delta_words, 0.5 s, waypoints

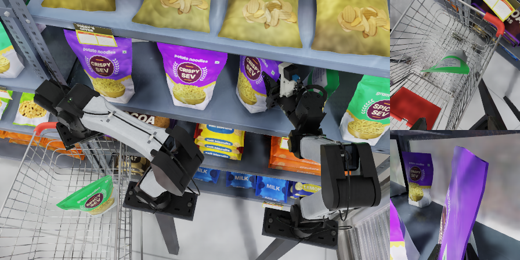R 209 879 629, -46 -1 89, 89 -1 46, 23. L -299 903 441, -22 96 17, 86 11 50, 60. Camera 1095, 0 89 45, 100 0 0

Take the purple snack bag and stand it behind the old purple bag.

R left 60 down 10 away 120 ccw 8 close 23 L left 40 down 50 near 40 tipaway 5 ccw 54 tipright 3 close 1
